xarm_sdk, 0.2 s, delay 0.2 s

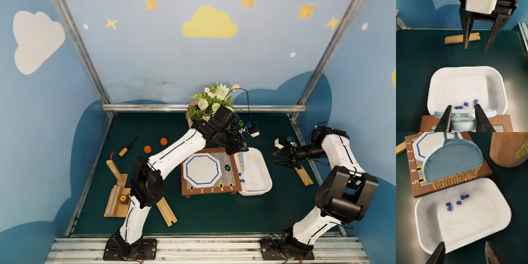R 315 -294 187, 18 72 -67, 97 -26 -1, 48. L 334 -149 247, 8 -79 -61, -100 -8 -4, 24. Camera -125 58 890, 64 -1 -77, 0 -100 2
right.set_servo_cartesian([314.7, -293.8, 187.1, -179.2, -47.9, 74.5])
right.set_gripper_position(438)
left.set_servo_cartesian([333.9, -148.8, 246.7, -176.6, -52.4, -88.2])
left.set_gripper_position(225)

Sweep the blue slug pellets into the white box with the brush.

right.set_servo_cartesian([314.7, -293.8, 187.1, -179.1, -47.9, 74.4])
right.set_gripper_position(447)
left.set_servo_cartesian([327.5, -141.9, 266.2, -175.8, -53.5, -88.7])
left.set_gripper_position(0)
